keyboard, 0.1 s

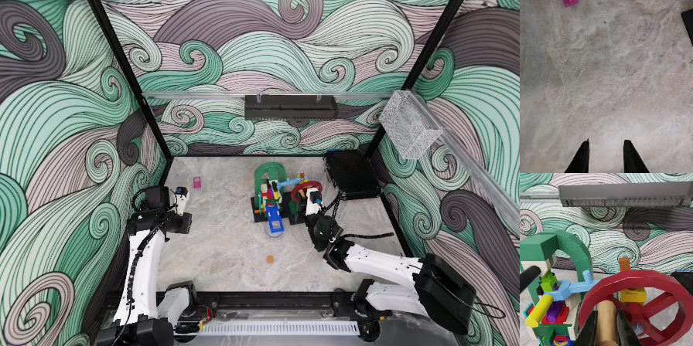R 158 648 440, -20 0 98, 98 1 20, 17. L -267 697 358, 6 88 46, 99 0 -14, 30. Camera 887, 0 76 64, 100 0 0

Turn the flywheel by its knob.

R> d2 r1 x4
